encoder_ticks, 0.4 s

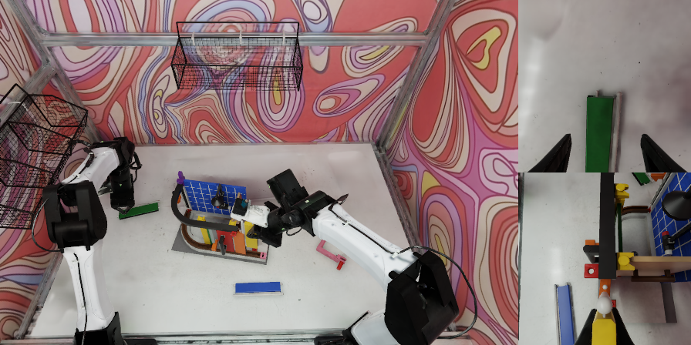R joints 34 84 65 -41 -28 -39, 253 -42 169, 11 65 -75, 99 -17 0, 11. L joints 5 131 111 -73 -14 -103, 427 385 58, -8 24 -97, 95 31 0, 63. Camera -120 -59 872, 64 -1 -77, -1 -100 0
2436,3007,2785,1583,1726,1602,11,2106,3541,3309,1219,1886,880,63

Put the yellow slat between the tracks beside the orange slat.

2437,3023,2710,1683,1725,1607,9,2106,3541,3309,1219,1886,880,64
